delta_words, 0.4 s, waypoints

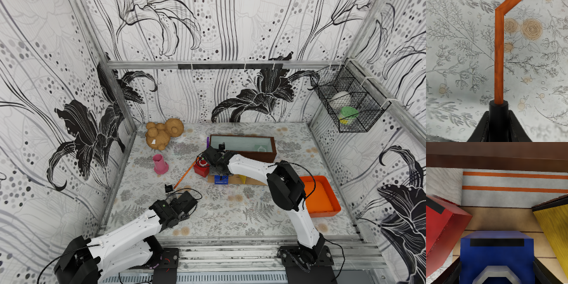R 41 846 528, 4 86 50, 100 -2 -4, 68. L -157 841 306, -8 90 43, 95 -5 29, 17. Camera 908, 0 77 64, 100 0 0

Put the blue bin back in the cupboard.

R left 2 down 4 ccw 1 tipleft 1 close 10 L right 0 tipaway 0 close 17
